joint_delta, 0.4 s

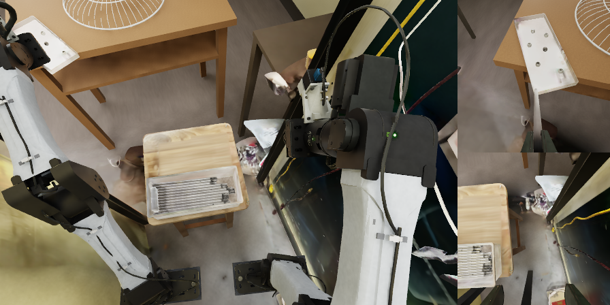R joints -12 76 98 -83 -7 -12, 272 -189 307, 49 2 -87, 2 -100 -1, 50. L joints 26 134 147 -49 -3 -2, 557 431 280, 71 40 -59, 49 -87 0, 8. Camera 62 -5 732, 40 -8 -91, -9 -99 4

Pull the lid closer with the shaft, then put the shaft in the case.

R500500500500500500499 L500485491493487491492
